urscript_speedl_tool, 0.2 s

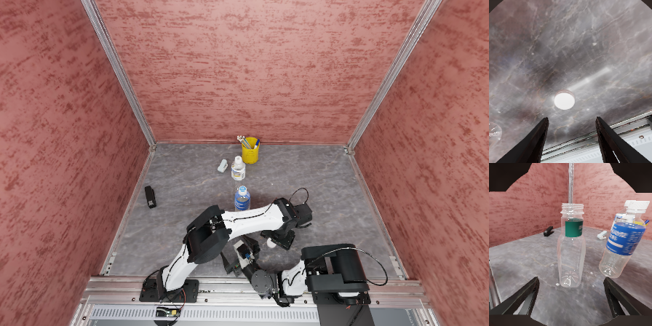R -31 768 251, -61 8 79, 79 -3 62, 90. L 136 815 283, 2 100 2, 85 0 -52, 64. Camera 875, 1 77 64, 100 -2 0

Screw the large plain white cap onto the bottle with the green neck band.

speedl(in_tool([0.000, 0.000, 0.000, 0.00, 0.00, 0.00]), a=5) # right
rq_move(1) # right
speedl(in_tool([0.003, 0.003, 0.000, 0.00, 0.03, 0.00]), a=5) # left
rq_move(75) # left
